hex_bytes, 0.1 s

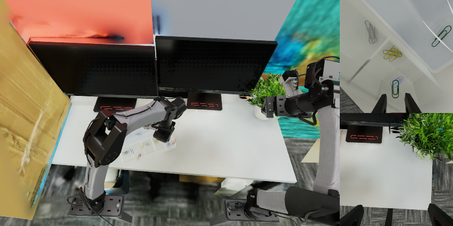R 385 517 373, 1 88 47, 100 -1 -2, 92. L -16 771 386, -1 100 -1, 40 1 92, 27. Camera 838, 1 82 57, 100 -1 0

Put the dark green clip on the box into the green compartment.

8008008008008008000008027FD813805805805B58
